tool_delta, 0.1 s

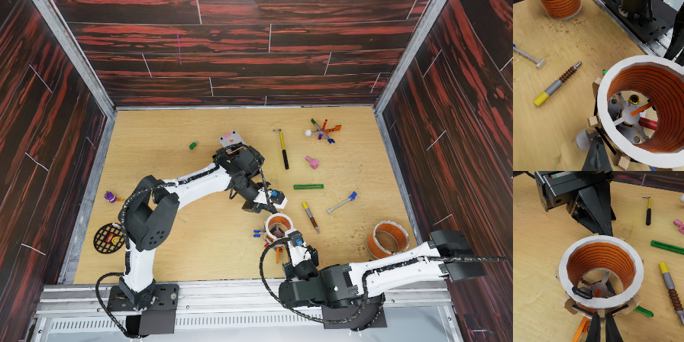R 102 821 232, -36 45 81, 91 -1 41, 5. L 67 833 337, 69 64 -34, -48 5 -88, 0. Camera 936, 1 86 50, 100 -1 0

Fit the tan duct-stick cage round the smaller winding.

R500498501501499502495 L503496509502498499500
